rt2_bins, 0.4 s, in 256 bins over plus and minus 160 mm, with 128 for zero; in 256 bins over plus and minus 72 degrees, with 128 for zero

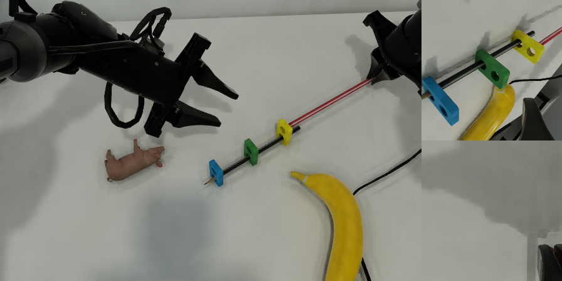R 468 -248 37, 22 16 -96, -81 -51 -27, 6. L 359 10 108, 1 -79 -61, 53 -52 67, 39. Camera -2 5 587, 54 3 -84, 0 -100 -4

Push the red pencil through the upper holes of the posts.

0 120 138 128 128 128 128 255 128 128 128 128 128 128 153
